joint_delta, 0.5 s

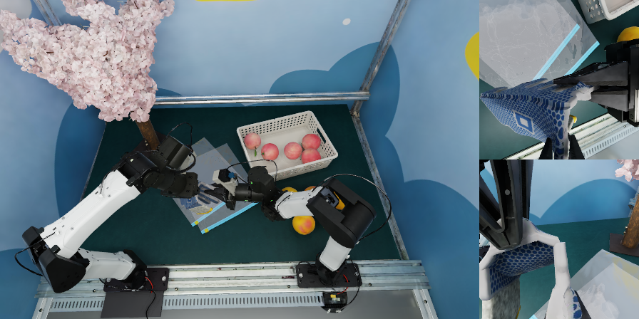R joints 46 94 36 50 -36 -5, 231 70 171, 15 98 -14, 99 -15 -1, 7. L joints -41 73 77 -69 7 -32, 200 104 229, 23 -37 -90, -23 -92 32, 9. Camera -194 -35 966, 56 0 -83, -2 -100 -2

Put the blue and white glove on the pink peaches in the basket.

R504500501511503504493 L500500500500501500491
